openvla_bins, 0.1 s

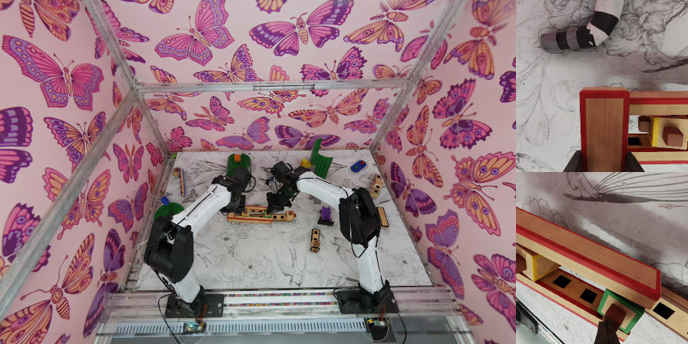R 47 167 910, -48 66 58, 82 11 56, 0. L -109 149 878, -12 39 91, 99 7 11, 31. Camera 888, -1 -62 -78

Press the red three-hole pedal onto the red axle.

128 128 128 128 128 128 0 128 129 129 127 128 128 0
